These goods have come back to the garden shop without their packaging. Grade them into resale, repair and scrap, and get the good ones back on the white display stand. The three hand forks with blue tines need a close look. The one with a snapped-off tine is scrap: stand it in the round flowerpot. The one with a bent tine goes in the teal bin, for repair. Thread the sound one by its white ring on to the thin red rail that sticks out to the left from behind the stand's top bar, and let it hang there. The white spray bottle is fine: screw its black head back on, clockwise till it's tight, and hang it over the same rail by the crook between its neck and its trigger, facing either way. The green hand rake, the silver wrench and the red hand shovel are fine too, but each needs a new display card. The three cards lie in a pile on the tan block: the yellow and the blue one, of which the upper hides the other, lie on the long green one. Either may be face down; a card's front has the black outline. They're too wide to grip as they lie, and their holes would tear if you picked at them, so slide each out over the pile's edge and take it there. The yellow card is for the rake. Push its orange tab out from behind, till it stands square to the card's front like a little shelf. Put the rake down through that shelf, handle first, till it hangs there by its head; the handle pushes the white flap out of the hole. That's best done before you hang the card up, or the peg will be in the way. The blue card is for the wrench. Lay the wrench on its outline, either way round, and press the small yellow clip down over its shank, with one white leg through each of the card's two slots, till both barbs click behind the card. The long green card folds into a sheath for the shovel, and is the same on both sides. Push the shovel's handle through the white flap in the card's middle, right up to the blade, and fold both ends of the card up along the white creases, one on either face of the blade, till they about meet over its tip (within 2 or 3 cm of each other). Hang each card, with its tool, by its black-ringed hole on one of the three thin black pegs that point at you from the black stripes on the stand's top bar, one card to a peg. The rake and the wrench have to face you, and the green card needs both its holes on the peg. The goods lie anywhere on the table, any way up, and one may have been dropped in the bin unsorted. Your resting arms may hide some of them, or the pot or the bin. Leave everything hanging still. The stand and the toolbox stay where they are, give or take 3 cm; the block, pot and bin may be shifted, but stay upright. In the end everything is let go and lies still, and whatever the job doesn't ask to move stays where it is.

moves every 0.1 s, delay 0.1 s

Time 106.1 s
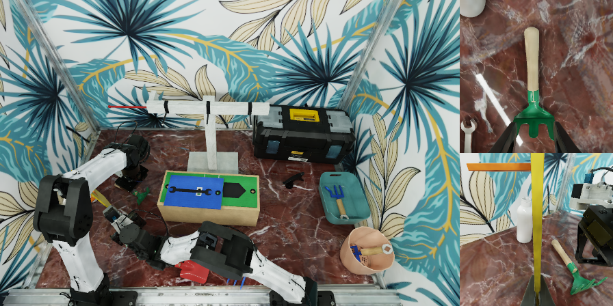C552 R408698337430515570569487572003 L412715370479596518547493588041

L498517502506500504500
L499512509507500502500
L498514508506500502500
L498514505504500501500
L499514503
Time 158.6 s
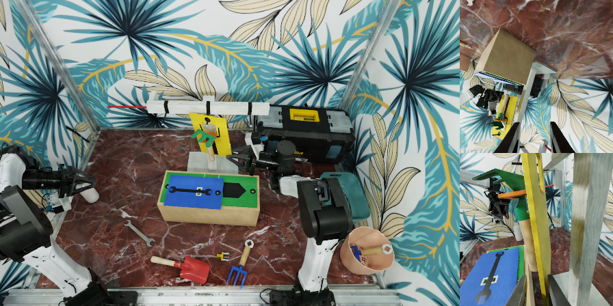C552 R505667378402496519519510598023 L399677360570560538440521577033

hold
hold
hold
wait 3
R508501498 L498499498505507509500
R516501496 L497499497511515517500
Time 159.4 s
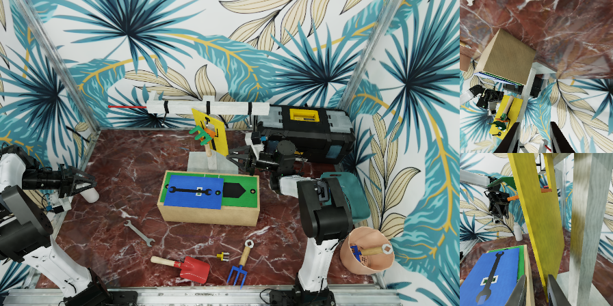C552 R505667378402496519519510598023 L399677360570560538440521577033

R522501493 L494498496517523525500
R525498492 L492494496522529530500
R520494482 L491491496524532532500
R513491473501499500500 L490490495524534533500
R512488474500501498500 L489490494524536533500
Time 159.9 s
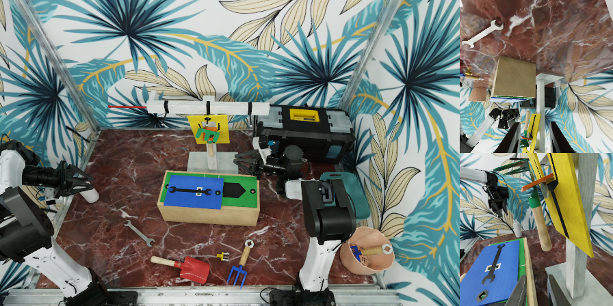C552 R511670375402497521521513597023 L396679357563571533461492592033

R514488481498503495500 L488491495523537532500
R519491490495507493500 L487491495522538532500
R522500493491509492500 L486490496522539532500
R524507494487510491500 L485489496521540532500
R525511495484512490500 L483488498522541532500
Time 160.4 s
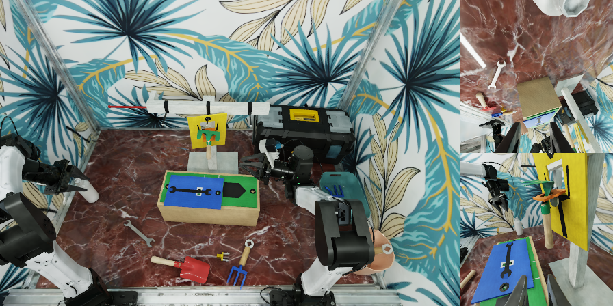C552 R517664367404503526527512596023 L392679353551582527509464593033

R527511494483513488500 L482487500521541533500
R528508493483514487500 L482486501520542533500
R532504492483515486500 L481485502519542533500
R535503491482516485500 L480484503519543533500
R540504488479519483500 L479483504518543533500
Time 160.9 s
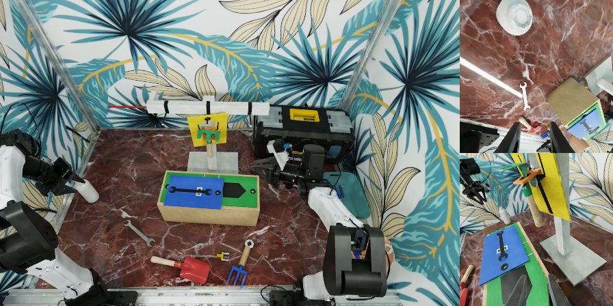C552 R526665365412523541546522586023 L386679350535591523562459567033

R544505485477521482500 L479483505517543533500
R551505480474524479500 L480483505515543533500
R556505477471527477500 L480484505514543533500
R561505474468529475500 L482486505511538529500
R563507471466531474500 L484488506510532525500
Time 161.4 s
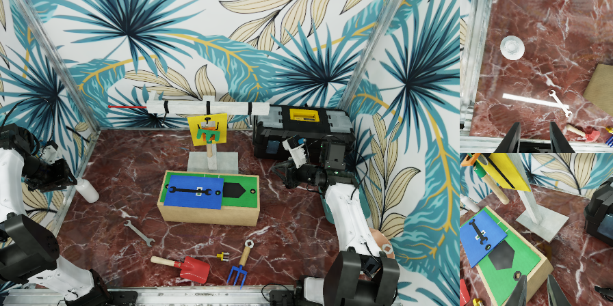C552 R543663362436554555575526561023 L379675349517595525595477522033

R565508468465532474500 L487490508508522518500
R566509466465533474500 L491492508506514513500
R563511467466532476500 L493491508506508509500
R560511468467531478500 L494492508505504507500
R547509472473525483500 L495492507505503506500
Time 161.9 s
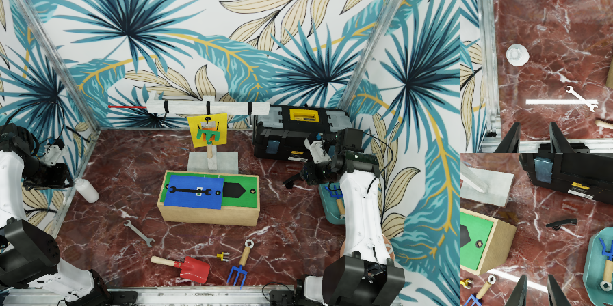C552 R563661357479586546597511522023 L376674349510596525599489500033

R537505477479520487500 L495492507505502506500
R523503482487513493500 L496492507505501505500
R513501487492509496500 L498493505504501503500
R507499492496506499500 L498496503
R504498495497504500500 L499499502
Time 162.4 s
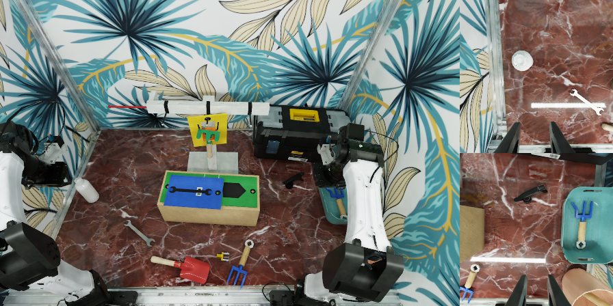C552 R573663352500595530600499504023 L374673351506596529600494497033

R502498497498503501500
R502497497499503501500
R501498499
R501499499
hold
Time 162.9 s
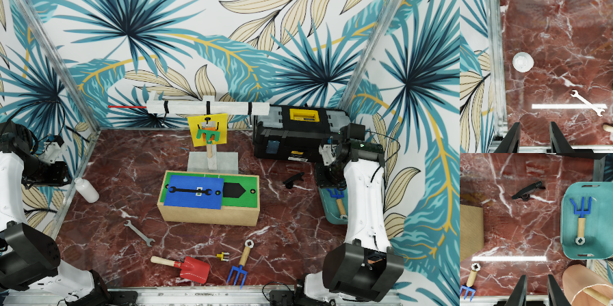C552 R574663351500596529600499501023 L374672351506595529600495497033

hold
hold
hold
R489500496500496500500 L512500496500502500500
R478500492500493501500 L524500493500505499500
R458500483500487501500 L544501486500510499500
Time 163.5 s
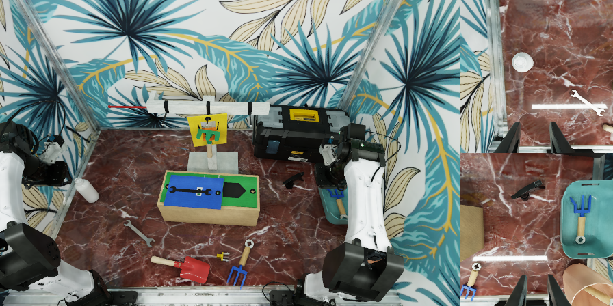C552 R573663351500596528600500501023 L376672351506595529600495495033

R441500475500482502500 L558501480500513498500
R429500467500479502500 L568501475499515498500
R427500465500479502500 L571502474499515498500
R429503465499480502500 L571504473497514497500
R432504466499481502500 L569506472496513497500
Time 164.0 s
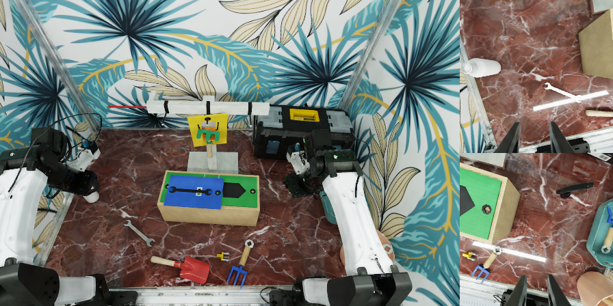C552 R548662342490595528596502529023 L402671345514594530595495470033

R441504470499484502500 L564506473496511498500
R448504473499487501500 L560507474496510499500
R464503480500491501500 L554506477497507499500
R475503486500494500500 L548506480497506499500
R488503494 L534505486498502500500
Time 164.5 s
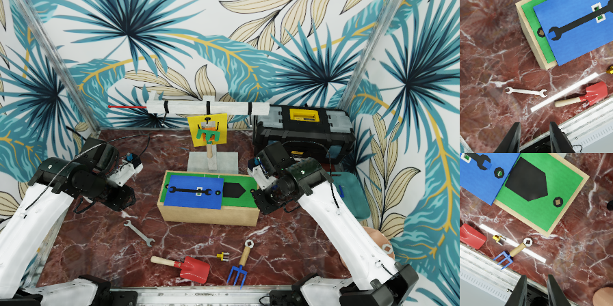C552 R525662331481595523586505551023 L431671335525594523584491447033

R494503497 L523505492498500500500
R497503499 L509505498499497501500
R498503500 L502505502499496501500
R498503500 L499505503499496501500
R498503499 L499505503499497501500
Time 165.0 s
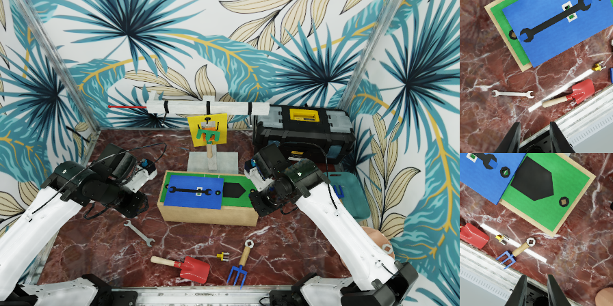C552 R524662330481595523586504551023 L439671331527594521582489444033

R498503499 L499505502499497502500
R498503500 L499505502499498502500
R499502500 L499505502
L499505501
L499503501
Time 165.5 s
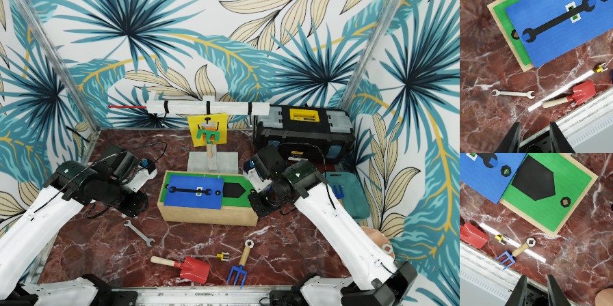C552 R523663330482596523585504552023 L439672332525594521583490446033

hold
hold
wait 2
R512499504500504500500 L489500503500497500500
R523499508500507500500 L477500507500494500500
R542499516500513499500 L458500512500490501500
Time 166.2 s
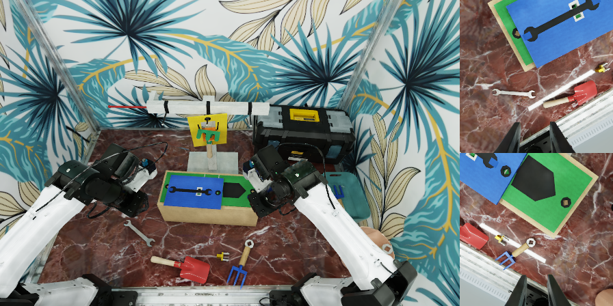C552 R524663331482596523586504550023 L438673333524595521585490448033

R555499520500515499500 L446500514500489501500
R564499522500517498500 L439499514500489501500
R566500521499516499500 L439499513499490501500
R567499522499516499500 L437499514499491500500
R567499525499515499500 L436497518500491500500
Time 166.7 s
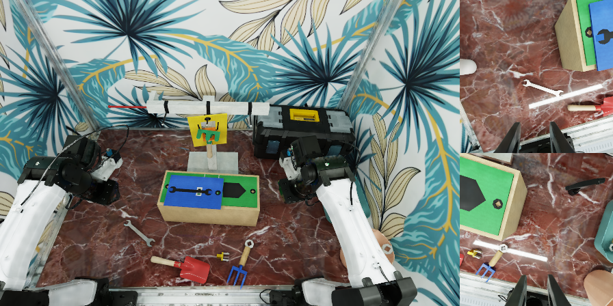C552 R549663340493596528597501523023 L412673340515595526595494471033

R560497526499513499500 L434494521501490500500
R553496525500511500500 L435493522502490500500
R537495520501507500500 L442493521503491500500
R526495515502504501500 L448494520503492500500
R513495509 L463493516503495500500
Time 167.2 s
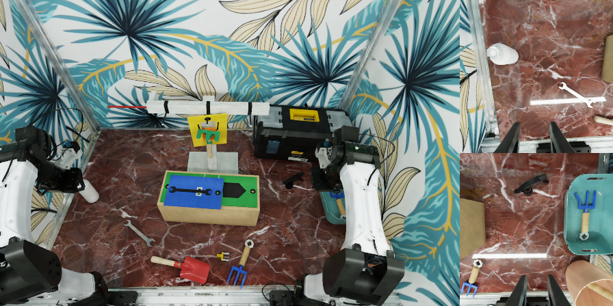C552 R572664349501596527600499500023 L383674347507596526600495493033

R506495507 L474492513504498500500
R502496506 L488493508503500499500
R501496505 L496493505503502499500
R501496505 L500493504503502499500
R501496505 L501494503503502499500
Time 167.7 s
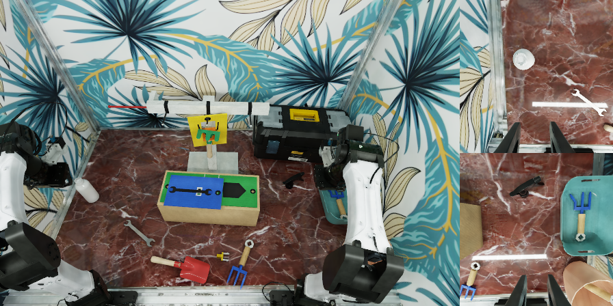C552 R574664350501596527600499500023 L374674350504596527600496498033

R501497504 L501494503503502499500
R501499502 L501494503503502499500
L501494502502501499500
L500496501
hold
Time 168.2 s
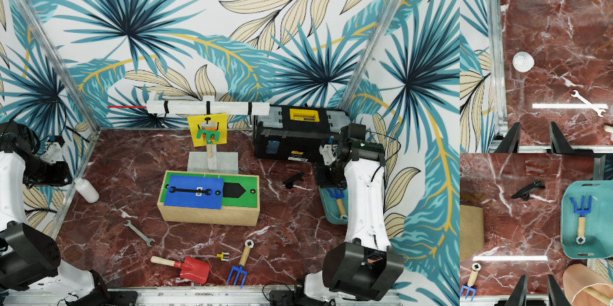C552 R574663351500596528600500501023 L374672351505596529600496497033

hold
L501502498
L501502499
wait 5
L511504496500505500500
L522509492500509500500
L542516485501517499500
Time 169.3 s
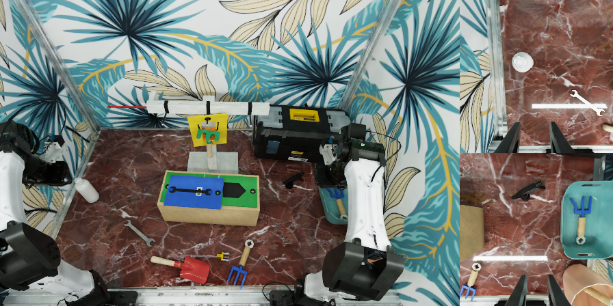C552 R574663351500596529600500501023 L375673351506596528600494496033

L558517482503524500500
L569517479505529500500
L572518480506532500500
L573522480506533499500
L573524480506532499500
